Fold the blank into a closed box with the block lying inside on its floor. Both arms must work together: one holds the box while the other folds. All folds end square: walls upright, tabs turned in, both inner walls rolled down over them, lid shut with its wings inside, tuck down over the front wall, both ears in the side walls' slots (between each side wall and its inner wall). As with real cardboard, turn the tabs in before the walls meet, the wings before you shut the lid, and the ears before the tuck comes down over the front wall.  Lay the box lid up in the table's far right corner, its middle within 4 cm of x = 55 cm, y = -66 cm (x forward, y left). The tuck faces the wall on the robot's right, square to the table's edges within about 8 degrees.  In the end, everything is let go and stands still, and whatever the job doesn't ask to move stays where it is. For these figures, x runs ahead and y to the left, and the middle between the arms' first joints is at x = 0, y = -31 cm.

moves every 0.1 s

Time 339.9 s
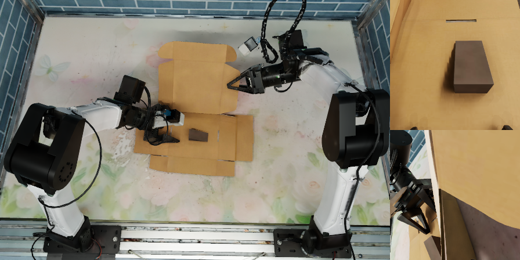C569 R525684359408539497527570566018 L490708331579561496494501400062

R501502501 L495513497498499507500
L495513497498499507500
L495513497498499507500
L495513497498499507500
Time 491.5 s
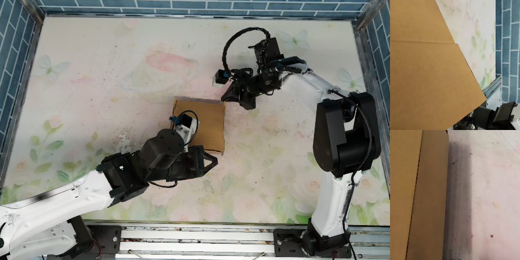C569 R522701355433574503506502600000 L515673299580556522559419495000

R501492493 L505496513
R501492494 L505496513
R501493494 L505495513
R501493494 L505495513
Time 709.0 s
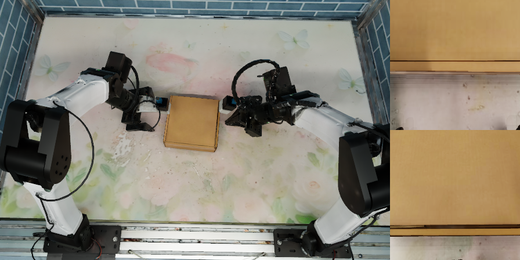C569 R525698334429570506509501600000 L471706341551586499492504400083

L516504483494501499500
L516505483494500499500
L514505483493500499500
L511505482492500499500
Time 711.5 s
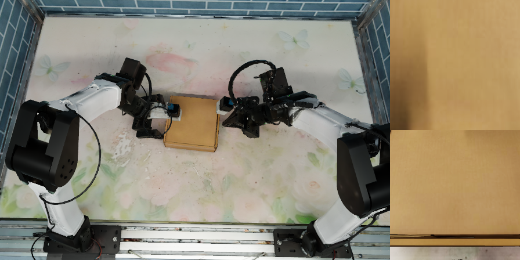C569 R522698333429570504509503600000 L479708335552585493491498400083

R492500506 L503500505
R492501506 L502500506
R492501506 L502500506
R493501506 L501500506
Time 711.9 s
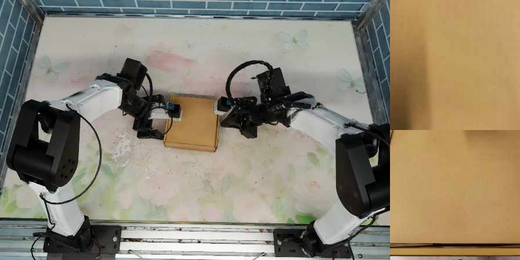C569 R521698333429570504509503600000 L479708335552585493491497400083

R495501506 L501499506
R496501507 L501499506
R497501507 L501499505
R497501506 L501499505
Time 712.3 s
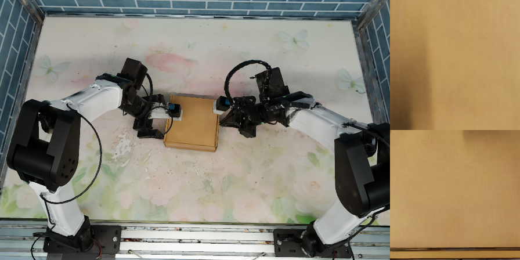C569 R520698334429571505509503600000 L479708336552585493491498400083

R497501504 L501498504
R498500502 L501498503
L500499502
hold
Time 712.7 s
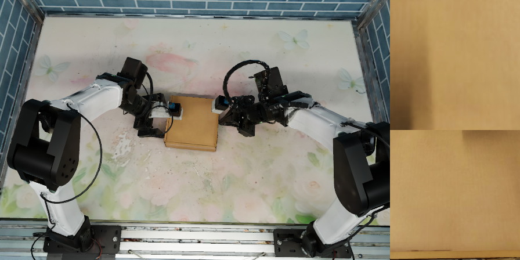C569 R520698335429571506510502600000 L479708337553585494491499400083

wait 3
R506500498
R513499495
R518499489500500502500
R522498482500500504500
R522495473500499507500
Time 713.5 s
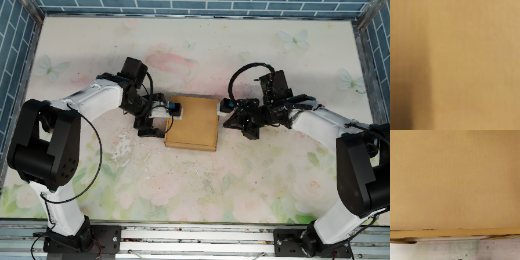C569 R524700332430571506511503599000 L479708337552585494491499400083

R517490472502498510500
R511487477503498510500
R509490481503498509500
R508493484503498508500
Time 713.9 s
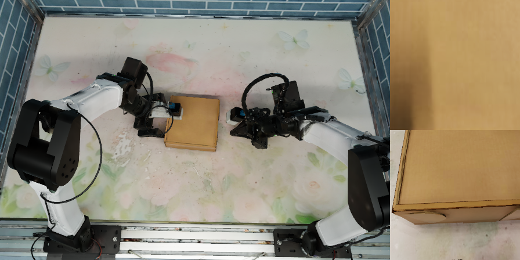C569 R528699326426567507512503599000 L479708337552585494491499400083

R508495485502498507500
R508496486502498506500
R507495487502498506500
R507495487502498506500
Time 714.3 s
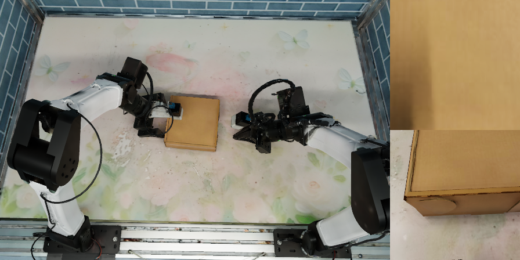C569 R530700324424565507512503599000 L479708337552585494491499400083

R507495487502498506500
R506495488502498505500
R504494490501498505500
R502493491501498504500
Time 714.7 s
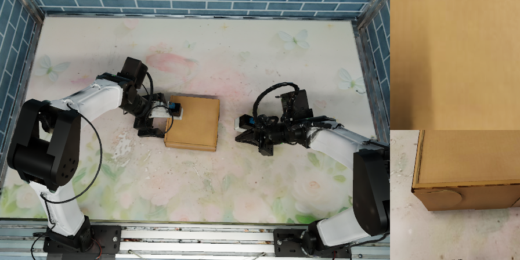C569 R532700323422563507511503599000 L479708337552585494491499400083

R502494492501498504500
R502494492501499503500
R502494492501499503500
R501495493
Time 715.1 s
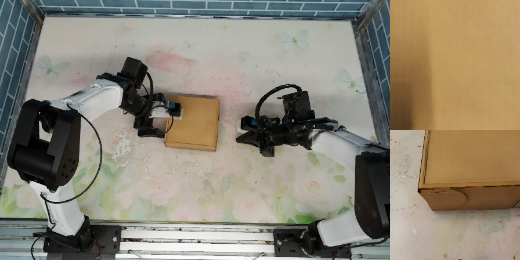C569 R532700322421562507511502599000 L479708337552585494491499400083

R500497496
R500500497
R501501498
R501501499
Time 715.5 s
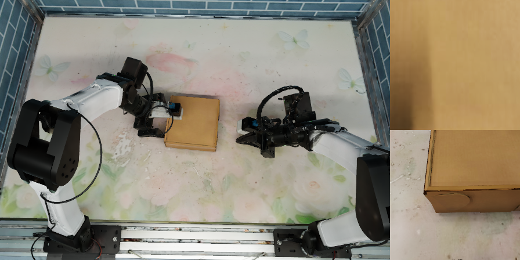C569 R532699321420560507510501600000 L479708337552585494491499400083

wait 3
R498500498499500495500
R496500498499500490500
R493496498499500483500
R489493500499501477500
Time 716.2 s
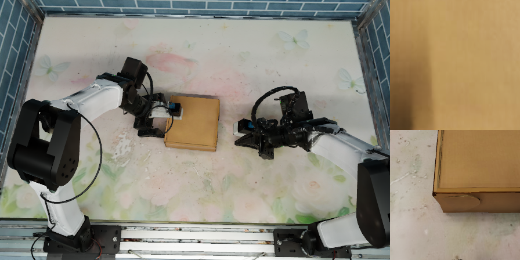C569 R530698319425566504507502600000 L479708337552585494491499400083

R488489503499502474500
R489490504498504472500
R487493506497505475500
R483496507497506478500
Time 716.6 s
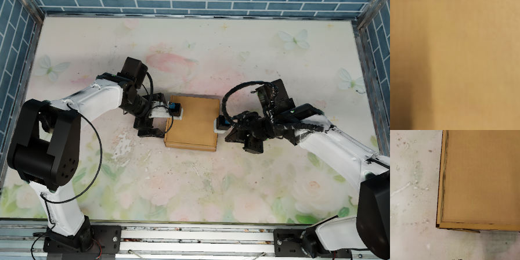C569 R524692319438578503504500600000 L479708337552585494491499400083

R479503508497506482500
R477510508496506484500
R485512508497506487500
R488511509499506490500
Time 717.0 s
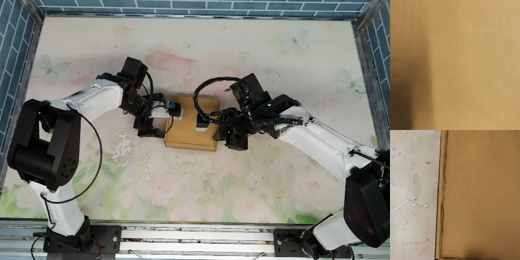C569 R515692320449586501505502600000 L479708337552585494491499400083

R489509509500506491500
R489510509501505493500
R490510509501504494500
R494512509502504496500
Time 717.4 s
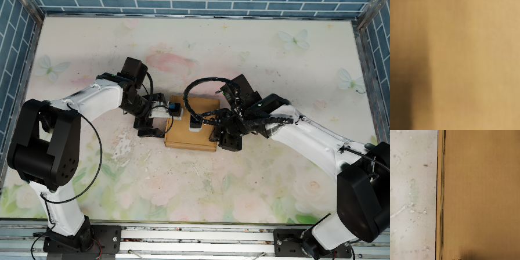C569 R513694320453588500507504600000 L479708337552585494491499400083

R495512511502503497500
R496510510503503497500
R497509508503502497500
R499507507503502497500
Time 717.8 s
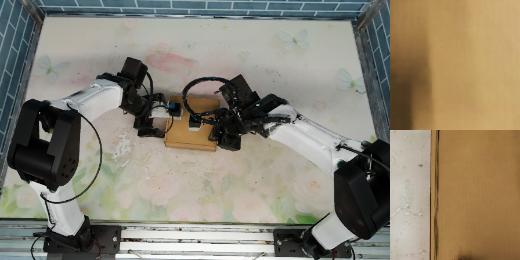C569 R512695321453588501508503600000 L479708337552585494491499400083

R501507505502502497500
R503508504502502497500
R504508504502502497500
R506507505502502497500
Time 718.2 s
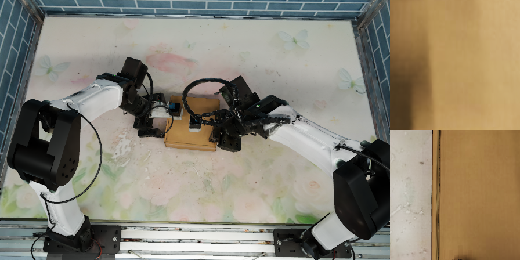C569 R513696320453588500508504600000 L479708337552585494491499400083

R506505506503502498500
R506504505503501498500
R507504505503501498500
R509504505502501497500
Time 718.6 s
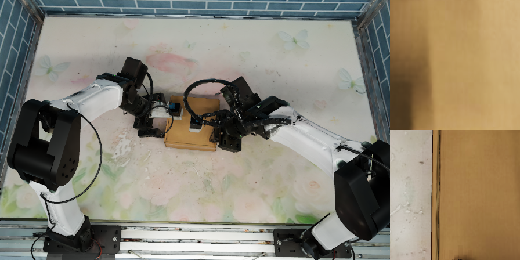C569 R513696320453588501508503600000 L479708337552585494491499400083

R510504505502502497500
R509504504502501497500
R508504503502501497500
R506504503502501497500
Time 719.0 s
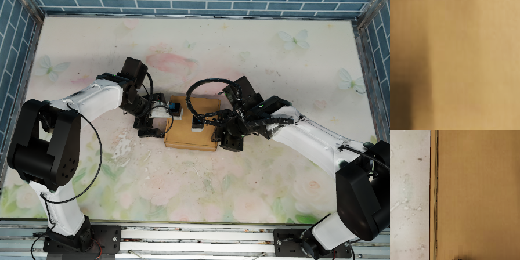C569 R514696321452588501508503600000 L479708337552585494491499400083

R505504503502501497500
R505504503502501497500
R505504503502501497500
R505504503501501497500
R505504503501501497500
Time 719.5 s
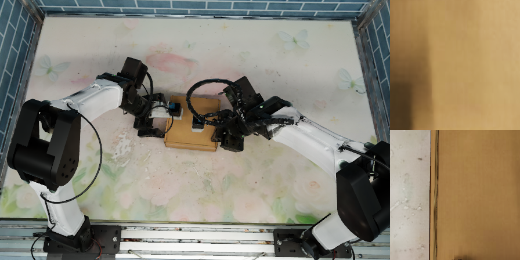C569 R514696321452588502508503600000 L479708337552585494491499400083

R505504503501501497500
R504504503501501497500
R504504503501502497500
R504504503501502497500
R504503502501501497500
R503503502
R503503501
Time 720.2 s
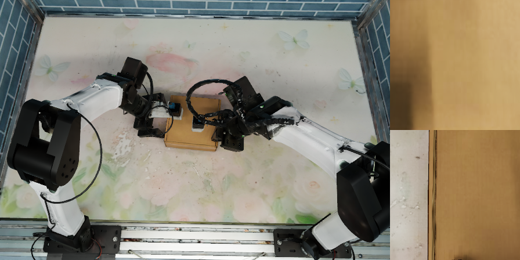C569 R514696321453588502508502600000 L479708337552585494491499400083

R502503501
R502503501
R502503500
R502503500
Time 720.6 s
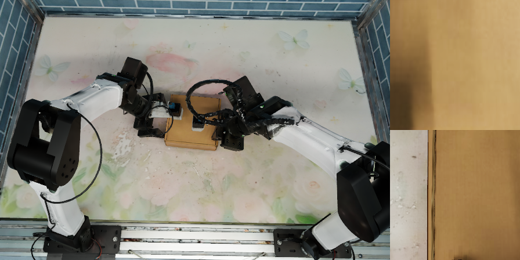C569 R515696322454588504509500600000 L479708337552585494491499400083

R501503499
R501503499
R501503498
R501503498
R501503497
R501497496
R501492495
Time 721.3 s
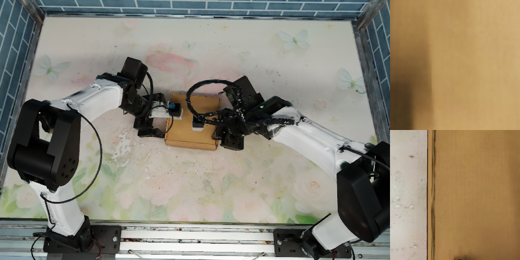C569 R515696322454589505509499600000 L479708337552585494491499400083

R500486495
R499481495
R496475498499499508500
R493470501500498515500
